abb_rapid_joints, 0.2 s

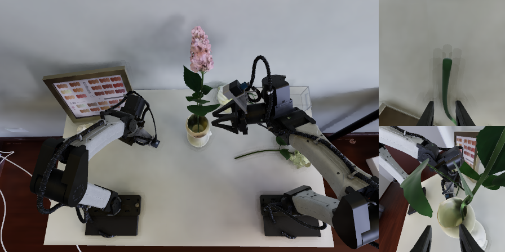R joints 21 78 49 -10 -65 -8, 246 -52 234, -1 96 -27, 89 -12 -45, 35. L joints -18 94 46 -35 -13 100, 274 261 15, 18 18 -97, -88 47 -8, 27. Camera -4 -2 910, 32 4 -95, 0 -100 -4
T_ROB_R: MoveAbsJ [20.9,77.5,49.4,-10.5,-64.7,-7.7], vmax, fine, tool0;
T_ROB_R: g_MoveTo 35.3;
T_ROB_L: MoveAbsJ [-18.1,94.1,46.1,-35.0,-13.3,100.1], vmax, fine, tool0;
T_ROB_L: g_MoveTo 26.9;

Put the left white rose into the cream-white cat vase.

T_ROB_R: g_MoveTo 36.1;
T_ROB_L: MoveAbsJ [-20.0,89.4,49.0,-46.5,-11.8,97.5], vmax, fine, tool0;
T_ROB_L: g_MoveTo 32.2;
